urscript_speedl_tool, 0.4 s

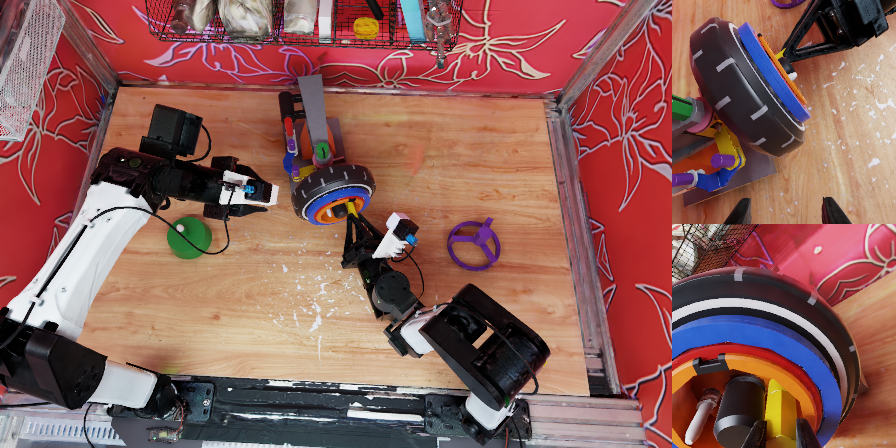R 34 766 320, -32 1 95, 71 66 23, 18. L -134 669 326, 69 71 16, -15 35 -92, 37. Camera 890, -1 93 38, 100 1 0

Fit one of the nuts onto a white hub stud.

speedl(in_tool([-0.011, 0.007, 0.000, -0.03, -0.03, -0.01]), a=5) # right
rq_move(146) # right
speedl(in_tool([0.000, 0.000, 0.000, 0.00, 0.00, 0.00]), a=5) # left
rq_move(154) # left
